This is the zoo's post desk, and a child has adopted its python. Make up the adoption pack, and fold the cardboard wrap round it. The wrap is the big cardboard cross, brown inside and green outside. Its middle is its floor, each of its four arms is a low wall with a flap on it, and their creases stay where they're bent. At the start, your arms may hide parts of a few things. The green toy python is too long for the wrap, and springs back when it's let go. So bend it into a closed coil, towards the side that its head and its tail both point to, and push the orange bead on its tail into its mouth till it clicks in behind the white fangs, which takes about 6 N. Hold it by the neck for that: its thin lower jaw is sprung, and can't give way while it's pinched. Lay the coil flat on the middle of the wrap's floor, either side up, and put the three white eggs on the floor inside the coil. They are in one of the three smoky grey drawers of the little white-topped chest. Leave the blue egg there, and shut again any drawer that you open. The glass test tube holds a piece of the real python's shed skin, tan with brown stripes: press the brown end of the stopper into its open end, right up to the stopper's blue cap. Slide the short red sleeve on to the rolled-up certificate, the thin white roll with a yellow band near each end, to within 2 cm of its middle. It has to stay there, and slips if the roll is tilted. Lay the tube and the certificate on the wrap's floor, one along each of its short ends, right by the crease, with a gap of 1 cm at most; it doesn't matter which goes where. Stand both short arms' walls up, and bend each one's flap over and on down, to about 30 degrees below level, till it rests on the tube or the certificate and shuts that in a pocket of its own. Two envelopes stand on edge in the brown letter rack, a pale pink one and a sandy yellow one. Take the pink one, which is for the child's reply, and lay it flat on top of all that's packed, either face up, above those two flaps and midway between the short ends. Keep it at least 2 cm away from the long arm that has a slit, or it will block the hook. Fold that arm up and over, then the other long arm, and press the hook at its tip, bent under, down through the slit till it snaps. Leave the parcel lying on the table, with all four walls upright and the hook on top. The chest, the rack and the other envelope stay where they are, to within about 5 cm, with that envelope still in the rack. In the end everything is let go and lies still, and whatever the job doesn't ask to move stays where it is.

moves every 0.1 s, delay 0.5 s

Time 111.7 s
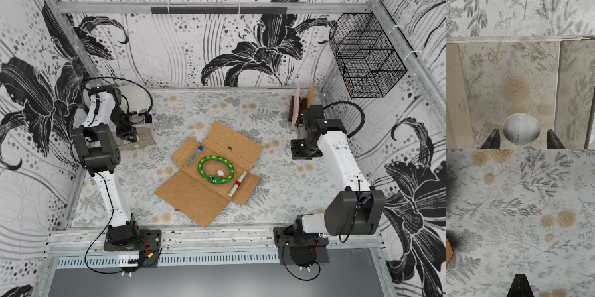C560 R579701359499599517600500505000 L412718387519598494528489405040

L506502501
L505501501500501499495
L504500501501501499495
L503499501501500499492
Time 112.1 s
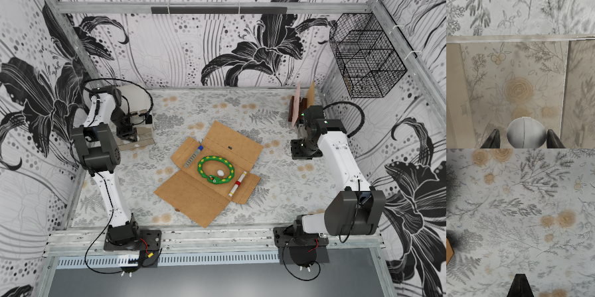C560 R579701359499599517600500505000 L412720388519598495528490404040

L503499501500500499492
L501498501500500499492
L501498501500500499492
L501498501500500500495
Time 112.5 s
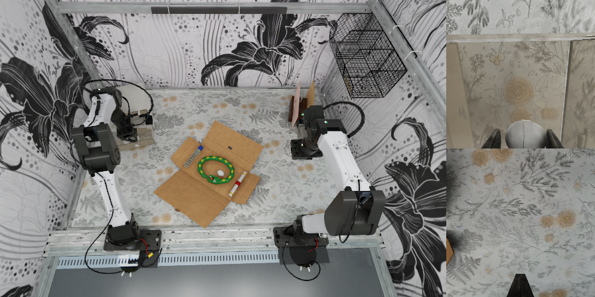C560 R579701359499599517600500505000 L412720388519598495528490404039

L500498501500500500495
L500491498499500500506
L500485496
L500472495
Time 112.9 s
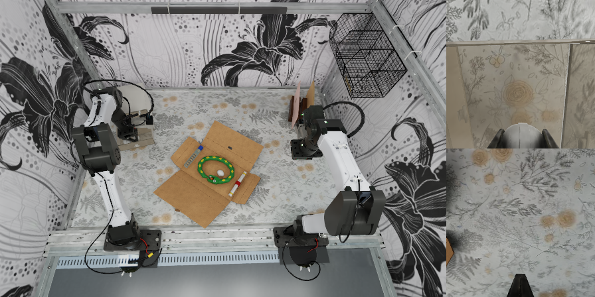C560 R579701359499599517600500505000 L413721388519598495527490404032

L500462493497500500500
L499462495498500500500
L500472494498500500500
L500491490495500499500
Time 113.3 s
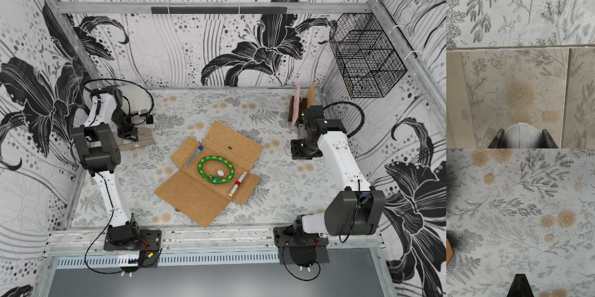C560 R579701359499599517600500505000 L413719388520598496527490404032

L500501490494500499500
L499503493495500499500
L499503496497500500500
L499502497
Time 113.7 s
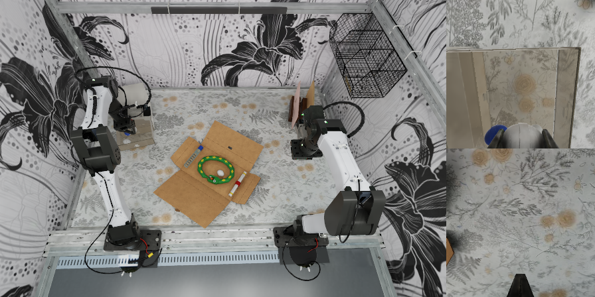C560 R579701359499599517600500505000 L413709390519598499527494404032

L498502498
L498502498
L498502498
L498501499
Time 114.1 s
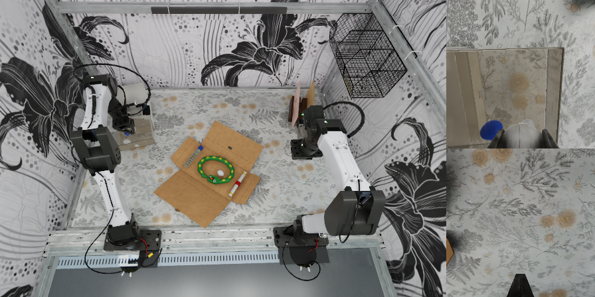C560 R579701359499599517600500505000 L414706389520598496527491404032

L498501499
L498501499
hold
hold
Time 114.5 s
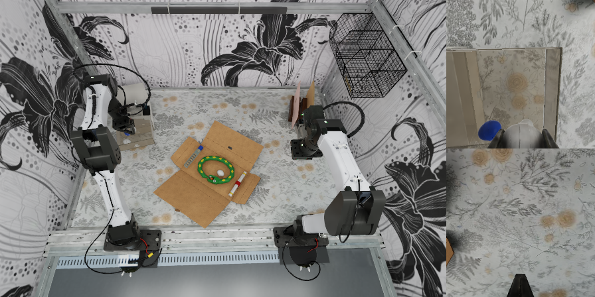C560 R579701359499599517600500505000 L414706388520598495527490404032

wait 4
L507495494
L514490488500500502500
L529475473501499503500
L541456462504498505500
L554444456508499506500
L558445454509497507500
L561463453506496506500
L563479454504494506500
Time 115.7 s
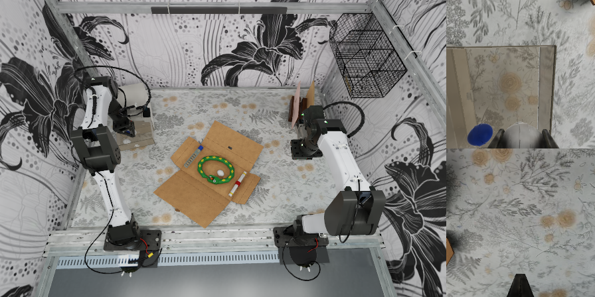C560 R579701359499599517600500505000 L415708385520597491528485405032

L568492463503493506500
L572497475505492506500
L574506491507492505500
L572516500508492504500
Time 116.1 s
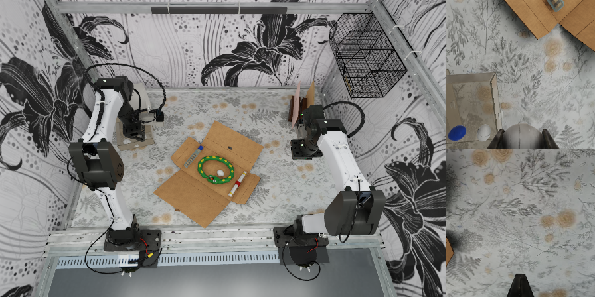C560 R579701359499599517600500505000 L433693372515599495526492404032

L565536507507492503500
L559554514507492502500
L553565515507492502500
L553569516507493501500
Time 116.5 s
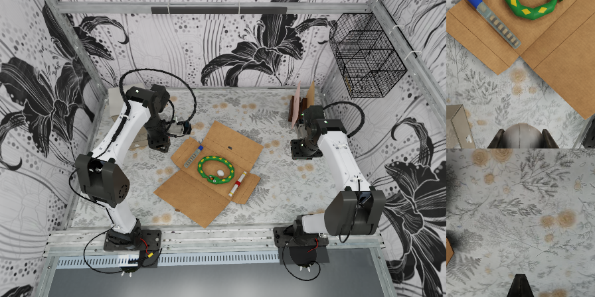C560 R579701359499599517600500505000 L457691359508600494524493403032

L548563516508495499500
L542558515508496498500
L528544512507497497500
L518533511507497497500
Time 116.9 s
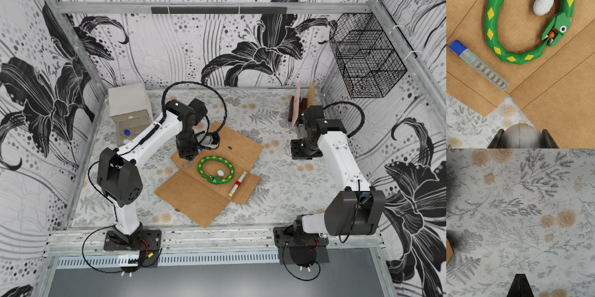C560 R579701359499599517600500505000 L478703357502600495525495403032

L510519511506497497500
L508512509505498498500
L507506507505499498500
L505504505504499499500
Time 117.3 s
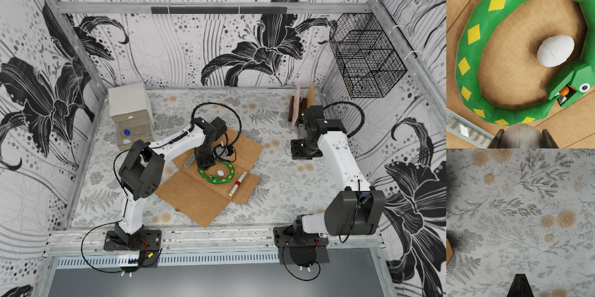C560 R579701359499599517600500505000 L490725358498600495527496404032

L504503503503499499500
L505501503503499499500
L505501503503499499514
L504501503503500499509
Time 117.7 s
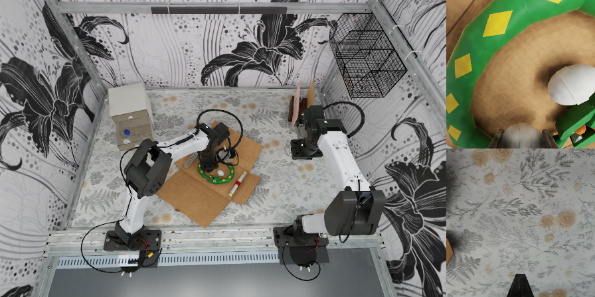C560 R579701359499599517600500505000 L492732359499600498529498404032

L503501502
L502500501
L502499501
L502498501
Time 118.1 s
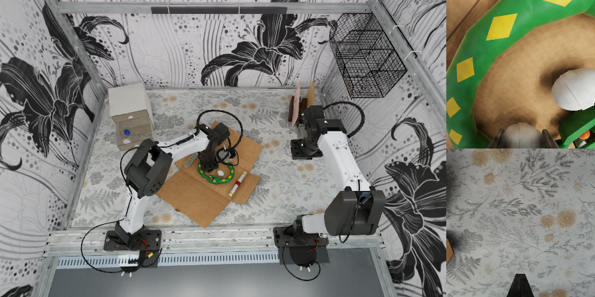C560 R579701359499599517600500505000 L492732360499600499529499404034

hold
L500491500501500499500
L499483500502500497500
L490465501503500496500
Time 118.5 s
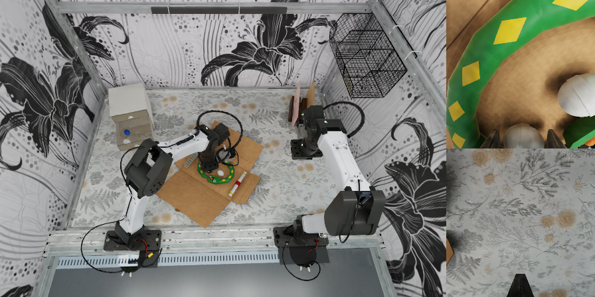C560 R579701359499599517600500505000 L492733361500600500530500405041

L482447501504501495500
L466432504503501495500
L452429508500502497500
L443434511497503499500
L442438511495504500500
L437453509494506500500
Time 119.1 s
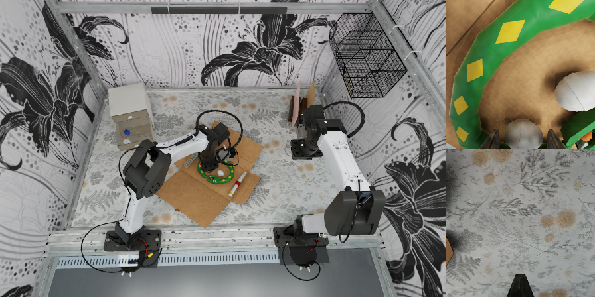C560 R579701359499599517600500505000 L492730361501600502530502405041

L433463508493507500500
L427477508492507499500
L426483511493507499500
L426492513493508499500
